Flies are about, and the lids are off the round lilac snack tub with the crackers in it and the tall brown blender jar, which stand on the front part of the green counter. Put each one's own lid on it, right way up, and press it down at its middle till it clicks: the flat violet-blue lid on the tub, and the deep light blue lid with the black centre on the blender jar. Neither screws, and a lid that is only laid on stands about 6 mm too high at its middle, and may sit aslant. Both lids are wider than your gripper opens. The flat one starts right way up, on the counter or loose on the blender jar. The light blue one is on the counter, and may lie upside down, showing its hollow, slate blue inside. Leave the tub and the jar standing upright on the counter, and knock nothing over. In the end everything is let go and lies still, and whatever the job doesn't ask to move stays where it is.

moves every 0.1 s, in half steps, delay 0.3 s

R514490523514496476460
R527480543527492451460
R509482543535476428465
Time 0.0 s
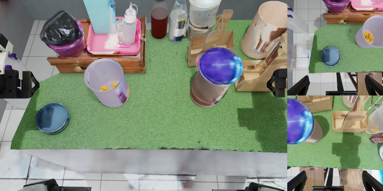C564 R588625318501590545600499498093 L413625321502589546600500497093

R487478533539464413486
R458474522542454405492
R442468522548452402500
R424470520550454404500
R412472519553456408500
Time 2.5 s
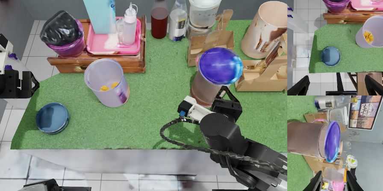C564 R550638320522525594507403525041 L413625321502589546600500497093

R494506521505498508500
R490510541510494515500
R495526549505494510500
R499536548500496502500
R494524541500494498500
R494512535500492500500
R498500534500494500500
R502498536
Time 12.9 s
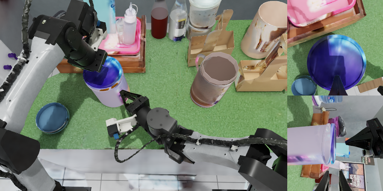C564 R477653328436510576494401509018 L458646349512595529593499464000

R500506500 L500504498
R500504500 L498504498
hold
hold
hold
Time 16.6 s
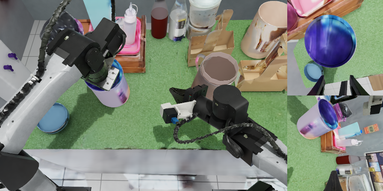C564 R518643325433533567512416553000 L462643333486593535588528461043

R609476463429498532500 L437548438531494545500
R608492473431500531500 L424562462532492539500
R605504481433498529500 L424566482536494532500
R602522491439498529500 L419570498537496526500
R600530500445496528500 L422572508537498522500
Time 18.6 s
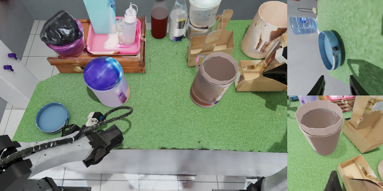C564 R590651341427557537542495591000 L424684308432550554540587471043

L496498496
L498498496
hold
hold
hold
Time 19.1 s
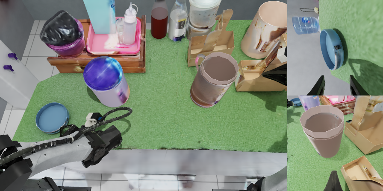C564 R589650340424554536543500590000 L423684308431548554538588471043

hold
hold
hold
L505518530515500486500
L510534559528500475500
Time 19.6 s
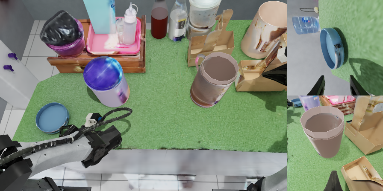C564 R589650340424554536543500591000 L422684307430548553537588470043

L494540557520500484500
L487534548509504493500
L490520539504506500500
L490514535502508502500
L489504533502508502500
L483500528498506504500
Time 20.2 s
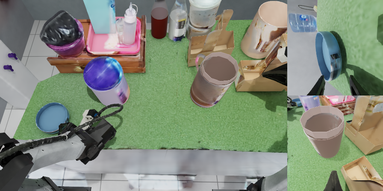C564 R589650340424554536543500591000 L418690312431549554544587477043

L482496522497506506500
L486494520497506506500
L491496513496506504500
L497498510498506502500
L497486514
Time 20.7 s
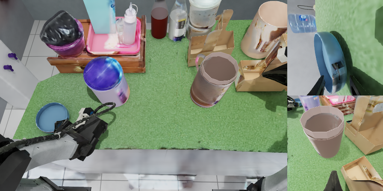C564 R589650340424554536543500591000 L413691315430548553540588473043

L496476519
L498478518504502498495
L502486516504502498495
L507496513502504498492
L507496513504502496492
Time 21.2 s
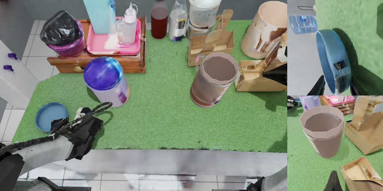C564 R589650340424554536543499591000 L411689315429547553537588470042

L507498513504502496492
L507496513504502496492
L507496513504502496492
L507498511504502496492
L507498511504502496492
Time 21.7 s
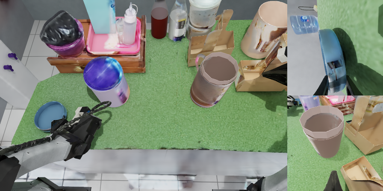C564 R589650340424554536543499591000 L410688315429547553536588470029

L505498508504500496495
L505498506502500498495
L502498502502500498506
hold
hold
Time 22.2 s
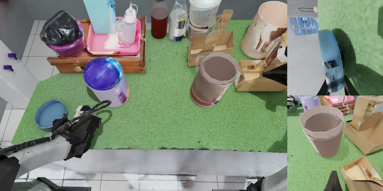C564 R589650340424554536543499591000 L411688317431548554537588470024

hold
hold
L498502496
hold
hold
L498502496
L498502496
L498502496
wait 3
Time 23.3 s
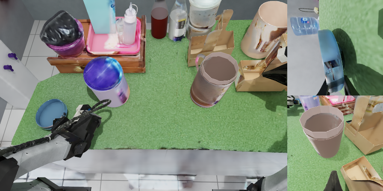C564 R589650340424554536543499591000 L411688317431548554538588471024

hold
L493476493501498512500
L489450487502498524500
L496434482502500524500
L507426485504500518500
L526424483508500503500
L536426480511498491500
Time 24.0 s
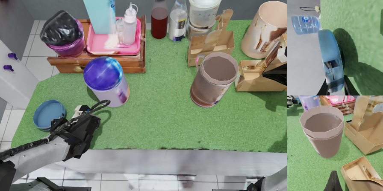C564 R589650340424554536543499591000 L410685316429546554535589471024

L549424473514496476500
L555422468517494466500
L569418465519494454500
L574416460521492448500
L584412461520492440500
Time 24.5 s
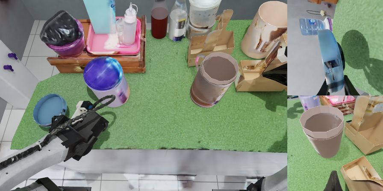C564 R589650340424554536543499591000 L419671314433545559542589479024

L588410461519490436500
L593410464519490430500
L597410466519492428500
L610412472516494422500
L623412479515496416500
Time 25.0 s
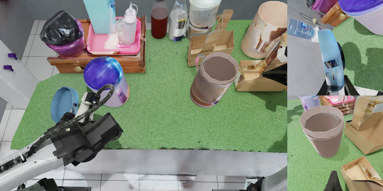C564 R589650340424554536543499591000 L439653311455557569574567493024

L639412487513500408500
L652412494510502402500
L663412499506508399500
L671408502503514395500
L671412504499522398500
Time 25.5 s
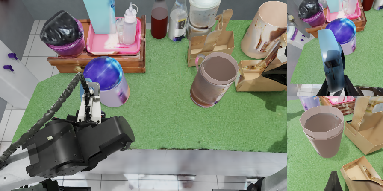C564 R589650340424554536543499591000 L462634307489563577598518499024

L674414506497528398500
L674418512496536400500
L673418520496540400500
L666432533494544406500
L663442537492548408500
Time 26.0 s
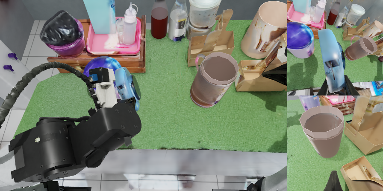C564 R589650340424554536543499591000 L489620307533556576590458492024

L657452542493552412500
L651454543493556414500
L644462547492558420500
L636468548492560424500
L628490551487560435500
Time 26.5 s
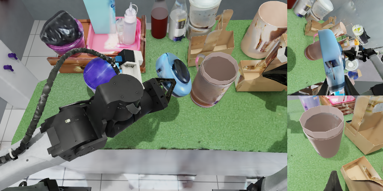C564 R589650340424554536543499591000 L515615317570535562555418484024

L620502554484560443500
L611504559483554452500
L601500560481548456500
L581492548486538463500
L566492539489530469500
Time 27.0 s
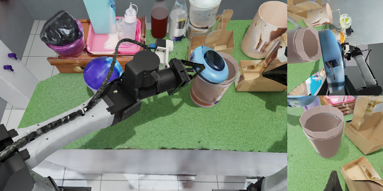C564 R589650340424554536543499591000 L537626333591517537522403492024

L542482516496522478500
L524472501502516484500
L513468493507512487500
L512468495511508487500
L512470497511506489500
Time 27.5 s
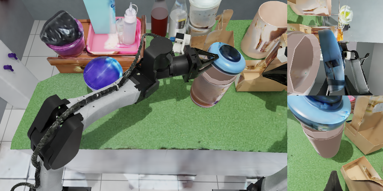C564 R589650340424554536543499591000 L549632344597508522507400505024

L510472497511506491500
L510480499509506493500
L508494499506504495500
L504506500
L502510500
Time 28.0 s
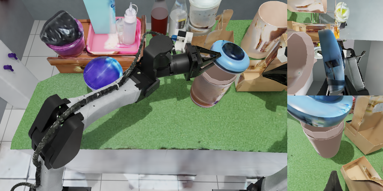C564 R589650340424554536543499591000 L550628343598503519503400503024

L500506500
L500504500
L500504500
L500504500
L500504500
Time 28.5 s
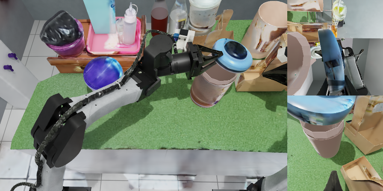C564 R589650340424554536543499591000 L551628343598501517501400501024

hold
L500504500
L500504500
L500504500
hold
L496512500502500500500
L494520503506500497500
L490532503
L491540507
L489540507
L488536505
L490540501500500500500
L490544499498500502500
L494532501
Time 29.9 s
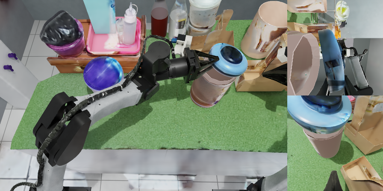C564 R589650340424554536543499591000 L550635344598501518501400500024

L494522503
L498514500
L498508498
L498508498
L498508498
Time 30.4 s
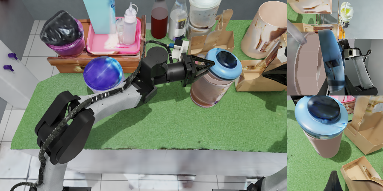C564 R589650340424554536543499591000 L549640344598502518502400500024

L498508498
L500508498
L500508500
L500506500
L500506500
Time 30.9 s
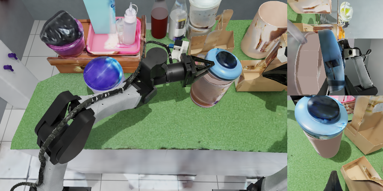C564 R589650340424554536543499591000 L548640344598502518502400500024

L500506500
L500506500
L500506500
L500506500
L500506500
L500506500
R502500502 L500504500498500502514
R502500504502500498500 L500504500496500502508
R503500514506500495500 L500500500
R502502524509500493500 L500504500496500502500
R490502537510500495500 L498496498498500500500
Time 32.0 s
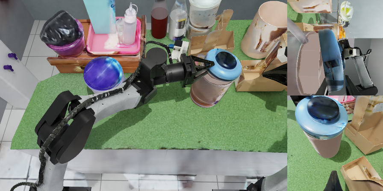C564 R589650340424554536543499591000 L548640343598501517501400499031

R478502544508500495500 L493492495500502498500
R463502550 L477498492498502502500
R455500551502500500500 L461506490496502504500
R457500547498502502500 L451498489494500505500
R458500541496502504500 L447488489493498507500
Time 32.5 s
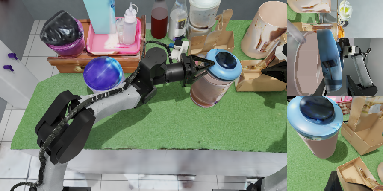C564 R589650344426555538543495590000 L548640343599501517501400499032

R465500532494502505500 L457466492494498505500
R472500525494502505500 L465444492
R482498520 L477410492507498493500
R488498515 L483388488513498489500
R491498513 L487398489515498488500
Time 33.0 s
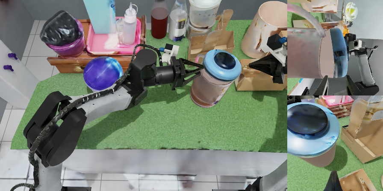C564 R581651350425555536543498590000 L540645343598507517506400506031

R491498511 L491414493513498489500
R491498511 L494424497513498489500
R491498511 L494426497513498489500
R493498509 L494424497515498488500
R497498506 L494424497515498488500
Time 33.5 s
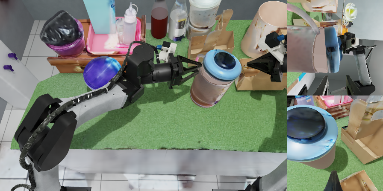C564 R580651351425555536544501590000 L538640342598509517508401507031

R498498502 L494428499515498488500
L496442500511498491500
L498470502507498493500
L500496504
L500508504
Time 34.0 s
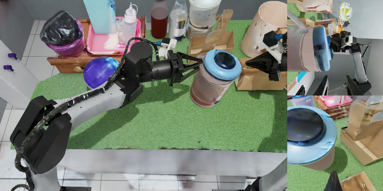C564 R579651352425555536543500590000 L538633341598505517504400503031

L500512502
L500514502
L500514502
L500516502
L500518502
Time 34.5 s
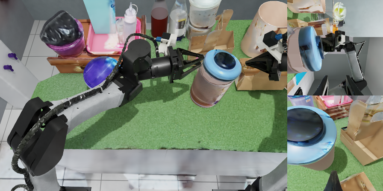C564 R579651352425555536543500590000 L538629341599501517501400500031

L500516502
L500516502
L502514502
L502512502
L502510502
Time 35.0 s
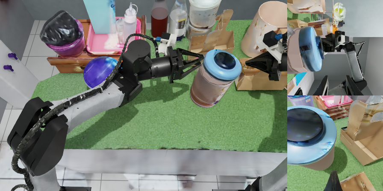C564 R579651352425555536543500590000 L537629341598501518501400500031

L502510502
R509494525513516489500 L502510502
R517488550524530477500 L500508502
R511482543518542478500 L500504500
R507468531510548481500
R499472514497550490500
R494482505488552499500
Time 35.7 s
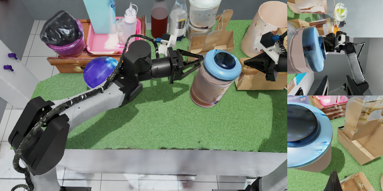C564 R579653355428555543549495587000 L538631341598502518502400500031

R490492499486542501500
R487494495486534501500
R488492497492524499500
R485494493496518496500
R483496490498512496500
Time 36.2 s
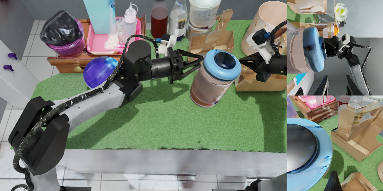C564 R574650354440558555565497576000 L538631341598502518502400501031

R478498484496508498500
R484496486496506498500
R491496487496504498500
R499490492
R503486494
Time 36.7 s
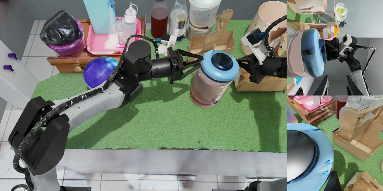C564 R570649353444560557571500570000 L538631341598502518502400501031

R508476497
R512466501502504496500
R512468503502504496500
R510480501
R510490499
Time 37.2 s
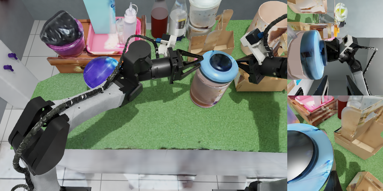C564 R569648352444560557572502570000 L538631341598502518502400501031

R510490501
R510490501
R510490501
R510492501
R508494501
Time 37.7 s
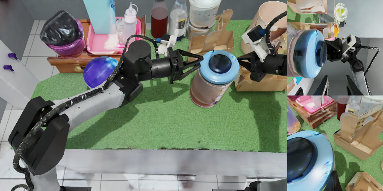C564 R569646352444560557572502570000 L538631341598502518502400501031

R504496502
R504496502
R502496500
hold
hold
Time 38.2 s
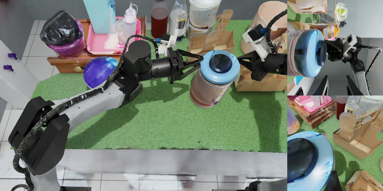C564 R570645352445561557573501569000 L538631341598502518502400501031

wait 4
R512508503500504498500
R527518507500508496500
R534530502493510493500
R536540496485512493500
R527516489479516490500
